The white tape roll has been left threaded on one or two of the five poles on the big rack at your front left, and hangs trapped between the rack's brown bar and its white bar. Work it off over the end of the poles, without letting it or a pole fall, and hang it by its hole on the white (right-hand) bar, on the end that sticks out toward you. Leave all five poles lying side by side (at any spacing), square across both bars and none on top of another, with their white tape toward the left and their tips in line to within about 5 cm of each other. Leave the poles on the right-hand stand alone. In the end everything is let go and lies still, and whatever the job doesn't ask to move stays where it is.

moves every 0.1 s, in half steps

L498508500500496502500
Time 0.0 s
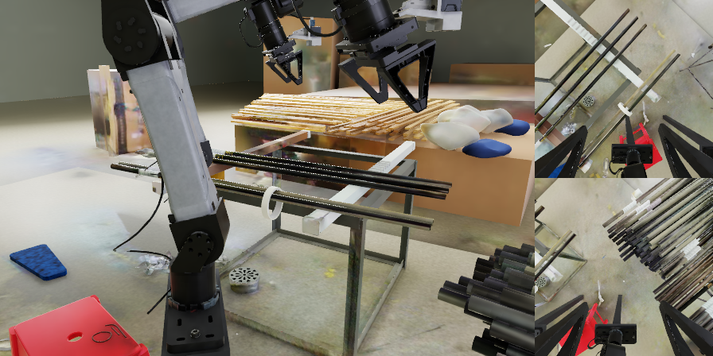C516 R541512384545589509519500402095 L516513519543590509521499402095

L497514497497492503500
L491534496494482509495
L489548495491472510495
L486564490488464514491
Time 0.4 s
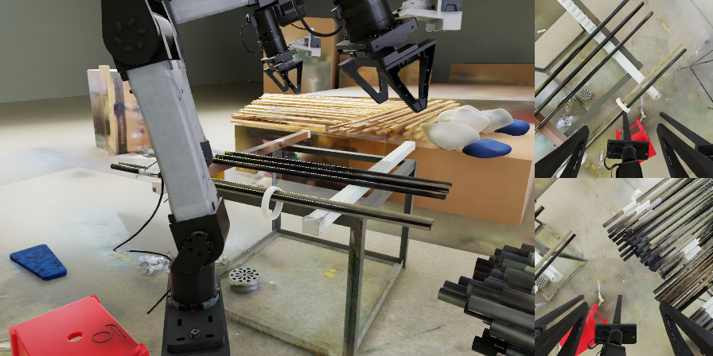C516 R541512384545589509519500402095 L514521518535593507528497404089

L485568492488456514493
L485570494489450512490
L484572496489446512493
L484572496491446512491
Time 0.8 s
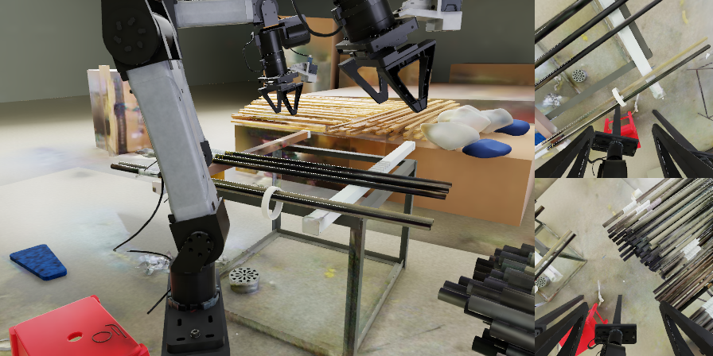C516 R541512384545589509519500402095 L510534516522597506548495413077

L486572497490446514494
L486574497490446514491
L486578497490444516493
L486584497487444517491
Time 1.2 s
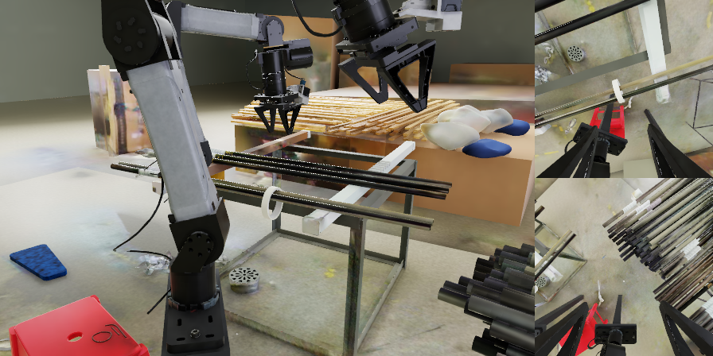C516 R541512384545589509519500402095 L507547515510599504569496428065

L486586497487446517494
L490584498490454514493
L492574498493462511500
L499562498494470507500
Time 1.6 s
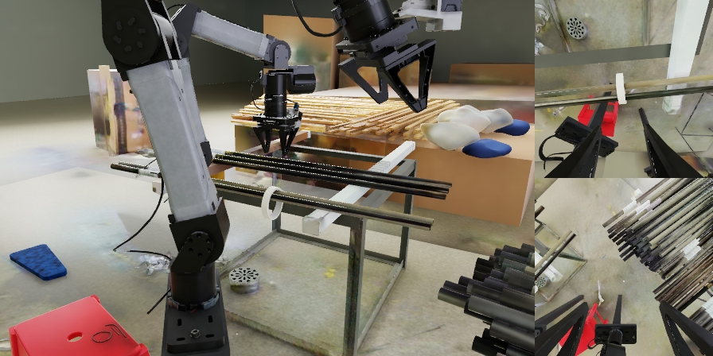C516 R541512384545589509519500402095 L504560514500600500582500443057

L500552498495478503500
L502544499498484501500
L500536500498488501500
L500530500498490501500
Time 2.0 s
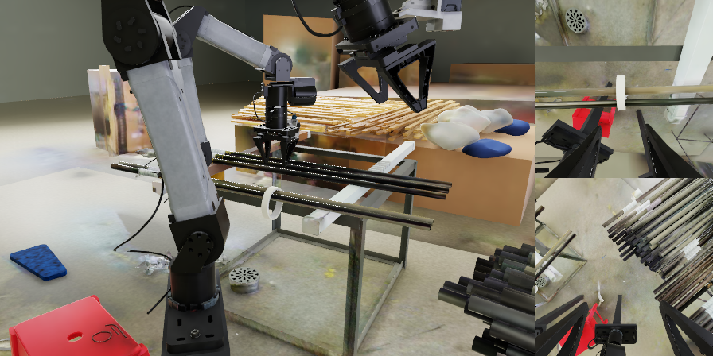C516 R541512384545589509519500402095 L505566514499600500585500448057

L500526498498492501500
L497522497498492501500
L497522497498494501500
L495522497498494501500
